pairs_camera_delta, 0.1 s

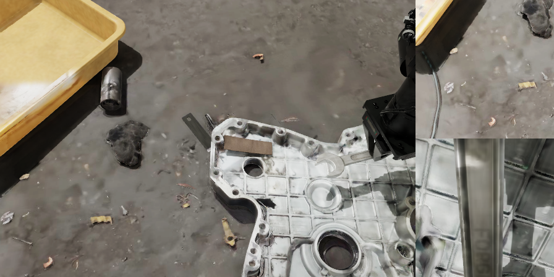R 286 21 669, -1 51 86, 28 83 -49, 16. L -283 22 429, 3 -1 100, 100 4 -3, 94. Camera 699, 0 -48 -88

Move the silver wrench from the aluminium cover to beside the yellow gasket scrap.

R: position x=-1 y=-7 z=-12 rotation rx=+1.3 ry=+0.1 rz=-0.5 grip=-16 | L: position x=+0 y=+0 z=+0
